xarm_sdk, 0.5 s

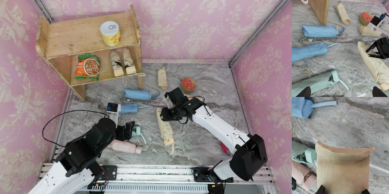R 279 -45 118, 7 42 -91, 18 -90 -40, 37. L 210 147 262, 65 -40 -65, -27 -92 30, 81. Camera 29 52 894, 43 0 -90, 1 -100 0
right.set_servo_cartesian([279.3, -45.1, 117.8, -156.3, -7.9, 8.0])
right.set_gripper_position(332)
left.set_servo_cartesian([209.6, 146.6, 262.3, 155.4, -44.6, 1.4])
left.set_gripper_position(735)

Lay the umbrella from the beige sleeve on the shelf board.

right.set_servo_cartesian([300.0, -49.3, 143.6, -141.8, -10.8, -37.7])
right.set_gripper_position(235)
left.set_servo_cartesian([124.0, 96.4, 201.5, 140.1, -39.1, -2.2])
left.set_gripper_position(740)
